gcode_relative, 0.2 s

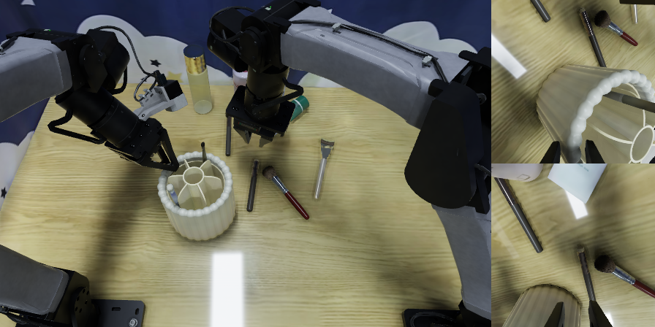R 307 33 101, 3 9 -100, -32 -94 -9, 23. L 240 183 117, -8 -53 -84, -50 -71 50, 24. Camera -73 36 616, 53 2 -85, 3 -100 -1

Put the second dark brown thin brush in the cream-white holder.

T1 G91 G1 X4.7 Y1.4 Z-2.9 A0.3 B0.4 C-0.2 S24.1
T2 G91 G1 X0.0 Y0.0 Z0.0 A0.0 B0.0 C0.0 S19.6
